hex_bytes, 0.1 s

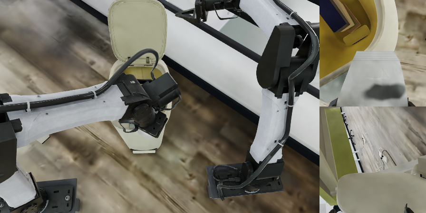R 79 487 602, -92 34 18, 31 93 -17, 60. L -3 633 257, 14 98 17, 87 -4 -48, 60. Camera 1088, 4 89 45, 100 -5 0

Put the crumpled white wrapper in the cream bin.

8587D888B86376988759D892790826832804723833
